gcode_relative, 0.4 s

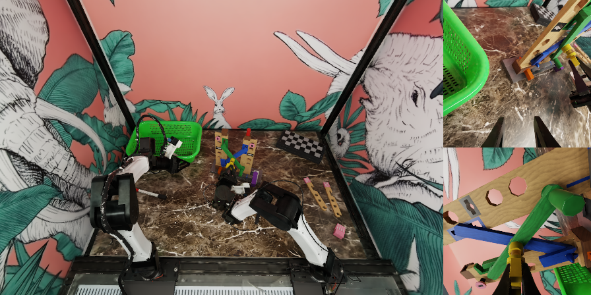R 382 10 134, 96 -28 3, 14 38 -91, 10. L 398 216 142, 38 -76 -53, -63 -63 45, 32. Camera -122 54 879, 64 0 -77, 1 -100 1

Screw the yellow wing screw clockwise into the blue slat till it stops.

T1 G91 G1 X-0.4 Y-0.8 Z0.1 A0.4 B0.0 C-0.4 S51.1
T2 G91 G1 X0.0 Y0.0 Z0.0 A0.0 B0.0 C0.0 S32.1
